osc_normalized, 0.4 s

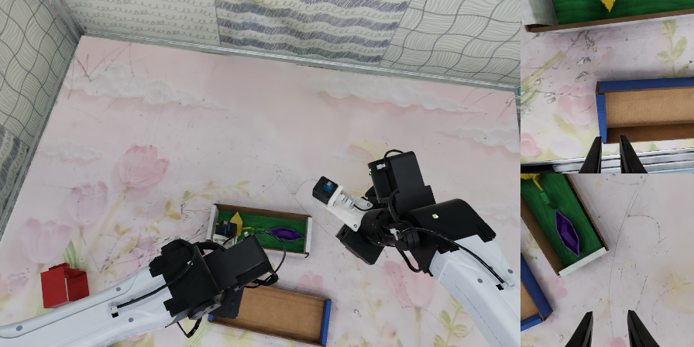R 315 -129 110, 15 29 -94, 89 -46 -1, 33. L 169 87 75, -1 -4 -100, -8 -100 4, 18. Camera 150 12 767, 35 4 -94, 15 -99 1

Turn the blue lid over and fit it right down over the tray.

[0.000, 0.000, 0.000, 0.000, 0.000, 0.000, 0.24, 0.004, 0.001, 0.002, 0.001, -0.002, -0.006, 0.57]
